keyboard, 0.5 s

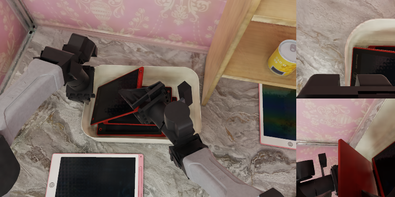R -61 632 296, -59 18 79, 20 98 -7, 58. L -192 710 320, 0 97 24, 100 1 -3, 3. Camera 775, 0 91 42, 100 -1 0

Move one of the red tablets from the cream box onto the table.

R> a9 f10 s5 k1 q2 x1 L> x3
